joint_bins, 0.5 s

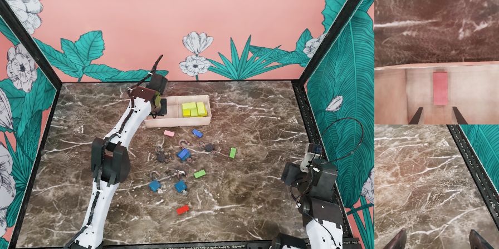R joints -16 46 31 -27 1 0, 257 -384 138, 71 -23 -67, -30 -95 0, 68. L joints -25 150 142 -60 -9 -20, 559 116 45, 39 2 -92, 1 -100 -2, 29. Camera -10 3 920, 49 -2 -87, -3 -100 0

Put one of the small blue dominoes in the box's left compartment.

128 128 128 128 128 128 192 117 77 75 134 138 151 81
